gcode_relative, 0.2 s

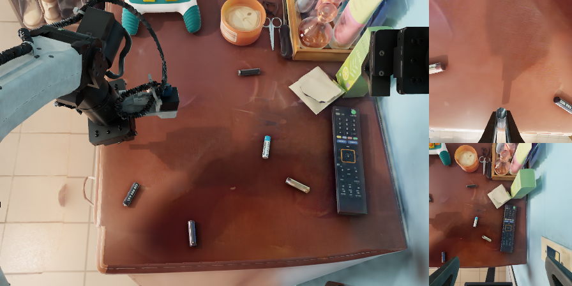R 280 -278 317, 47 -2 -88, 0 -100 2, 94. L 322 84 43, -3 -27 -96, -99 -14 6, 9. Camera 10 -6 732, 39 -8 -92, -4 -100 7

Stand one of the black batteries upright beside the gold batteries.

T2 G91 G1 X3.7 Y-6.8 Z5.3 A-8.0 B-0.9 C2.6 S0.0
